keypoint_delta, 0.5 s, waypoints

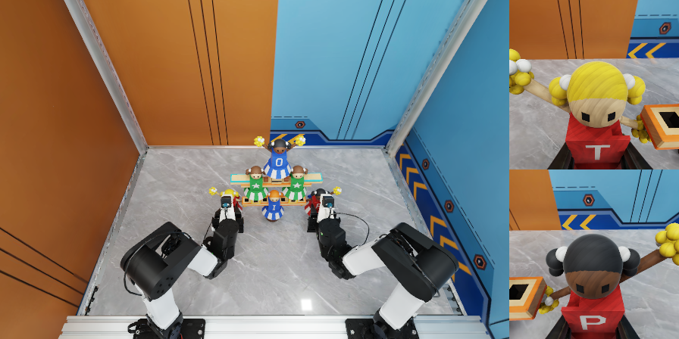R 227 791 491, 1 23 97, 100 1 -1, 40. L -85 789 490, 1 22 97, 100 0 -1, 40. Camera 883, 0 77 64, 100 0 0

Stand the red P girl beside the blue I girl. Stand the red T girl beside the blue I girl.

R495503502537506499457505500 L505503504458503501539503499
